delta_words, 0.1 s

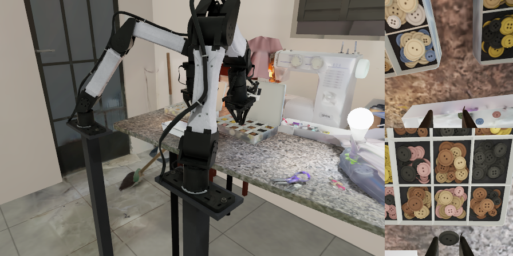R 172 315 913, 16 97 19, 68 3 -73, 18. L 10 320 1028, 5 100 4, 60 1 -80, 26. Camera 391, 0 35 94, 100 0 0

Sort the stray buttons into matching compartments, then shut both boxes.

R right 44 up 12 away 12 tipaway 3 ccw 1 tipright 4 close 5 L left 7 up 8 near 39 tipnear 2 ccw 4 tipright 2 close 3
